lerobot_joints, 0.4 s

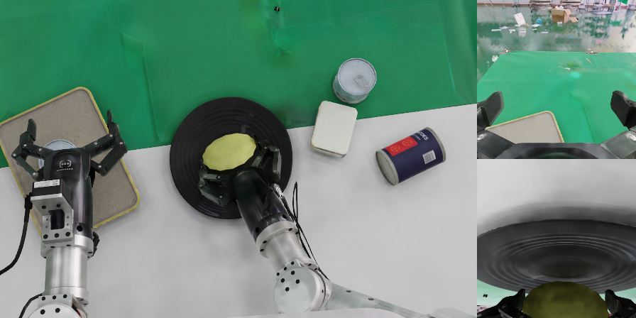R joints 28 10 -161 58 111 34 -160, 445 14 37, 80 26 -54, -31 95 0, 105. L joints 1 -14 91 -91 -104 -1 -1, 503 257 216, 95 -2 -30, -2 -100 2, 119. Camera 197 23 1196, 19 -2 -98, -13 -99 0
{"right_j1.pos": 27.9, "right_j2.pos": 10.1, "right_j3.pos": -161.2, "right_j4.pos": 57.8, "right_j5.pos": 110.8, "right_j6.pos": 33.9, "right_j7.pos": -160.2, "right_grip.pos": 88, "left_j1.pos": 1.3, "left_j2.pos": -14.3, "left_j3.pos": 91.0, "left_j4.pos": -91.5, "left_j5.pos": -103.5, "left_j6.pos": -0.7, "left_j7.pos": -1.1, "left_grip.pos": 100}

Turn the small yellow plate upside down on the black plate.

{"right_j1.pos": 25.9, "right_j2.pos": 8.7, "right_j3.pos": -158.4, "right_j4.pos": 54.3, "right_j5.pos": 103.7, "right_j6.pos": 32.3, "right_j7.pos": -155.4, "right_grip.pos": 83, "left_j1.pos": 1.3, "left_j2.pos": -14.3, "left_j3.pos": 91.0, "left_j4.pos": -91.5, "left_j5.pos": -103.5, "left_j6.pos": -0.7, "left_j7.pos": -1.1, "left_grip.pos": 100}
